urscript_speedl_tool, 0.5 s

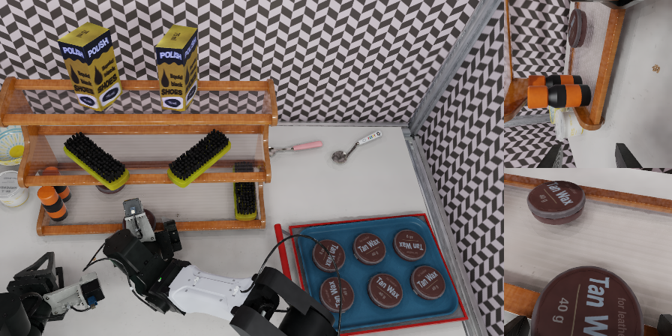R -165 859 406, -27 53 81, 94 -4 34, 93. L -312 815 301, -1 36 93, 18 92 -35, 40. Camera 895, 7 83 56, 100 -9 0

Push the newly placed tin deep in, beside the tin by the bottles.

speedl(in_tool([-0.005, 0.090, -0.098, -0.04, -0.02, 0.02]), a=5) # right
rq_move(0) # right
speedl(in_tool([0.000, 0.000, 0.000, 0.00, 0.00, 0.00]), a=5) # left
rq_move(145) # left
